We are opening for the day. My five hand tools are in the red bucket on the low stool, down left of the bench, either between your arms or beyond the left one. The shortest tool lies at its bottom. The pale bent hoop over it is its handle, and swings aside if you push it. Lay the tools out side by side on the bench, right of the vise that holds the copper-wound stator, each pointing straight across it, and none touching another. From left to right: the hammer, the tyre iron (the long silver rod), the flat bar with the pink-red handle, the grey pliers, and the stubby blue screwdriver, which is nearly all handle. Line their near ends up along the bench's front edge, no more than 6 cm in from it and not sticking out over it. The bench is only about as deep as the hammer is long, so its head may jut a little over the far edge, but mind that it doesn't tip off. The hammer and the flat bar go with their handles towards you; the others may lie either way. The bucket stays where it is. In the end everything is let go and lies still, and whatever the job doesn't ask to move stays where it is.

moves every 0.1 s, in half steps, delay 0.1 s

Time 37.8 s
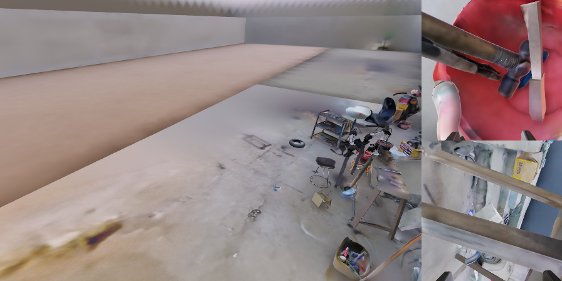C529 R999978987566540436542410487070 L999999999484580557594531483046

L570536553477516449500
L565540555480516449500
L553544552484520450500
L546542548486522451500
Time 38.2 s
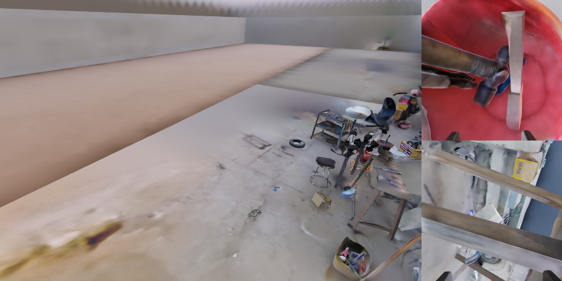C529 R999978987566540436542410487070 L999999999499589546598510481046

L550538544491522449500
L556532540494524446500
L561532535500524449500
L565534535503522451500
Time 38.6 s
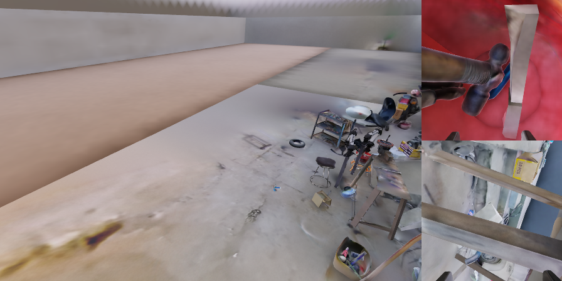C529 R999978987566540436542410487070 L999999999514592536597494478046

L568532534508518460500
L563532530510516469500
L554514526511512477500
L544500523509510480500
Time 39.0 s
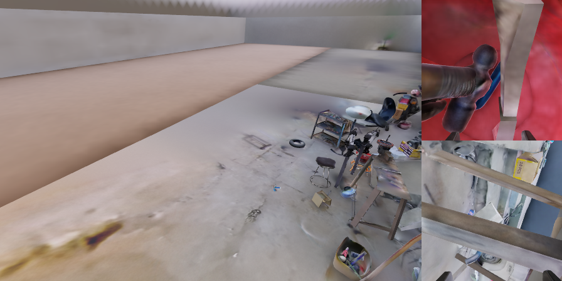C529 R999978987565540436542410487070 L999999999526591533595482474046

L536490522510508483500
L534490523510506483500
L531490524510506483500
L531490524510504485500
